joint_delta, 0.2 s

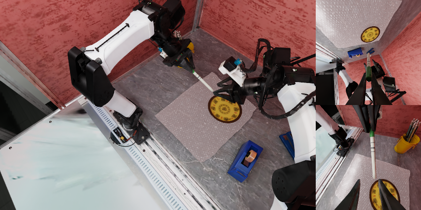R joints 40 126 125 -67 -49 -58, 293 114 221, -29 73 -62, 94 34 -5, 40. L joints 9 72 76 -75 43 -89, 257 228 266, 34 -63 -70, 94 14 32, 11. Camera -99 -10 738, 31 37 -87, 75 -66 -2

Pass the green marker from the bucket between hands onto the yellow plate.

R495490515502479497499 L491496473541533491489
